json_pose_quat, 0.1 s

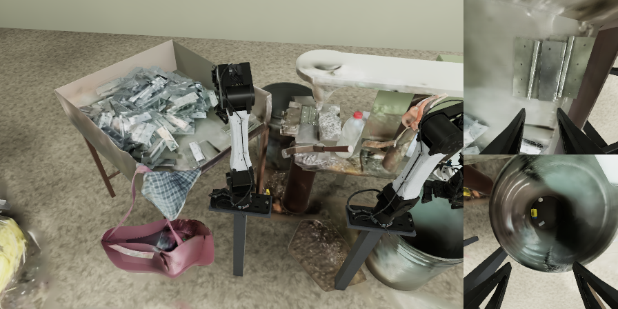R 106 -448 -3, 14 -1 -99, -11 -99 -1, 94. L 346 315 58, 8 -12 -99, -49 -87 7, 49. Camera -635 168 909, 68 10 -72, 15 -99 0
{"right": {"position": [0.106, -0.448, -0.003], "rotation": [0.000, 0.996, -0.053, 0.071], "gripper": 0.094}, "left": {"position": [0.346, 0.315, 0.058], "rotation": [0.049, 0.965, -0.251, 0.056], "gripper": 0.049}}

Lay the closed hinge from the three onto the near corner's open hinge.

{"right": {"position": [0.106, -0.447, -0.003], "rotation": [0.000, 0.996, -0.053, 0.070]}, "left": {"position": [0.350, 0.304, 0.049], "rotation": [0.057, 0.959, -0.272, 0.062]}}
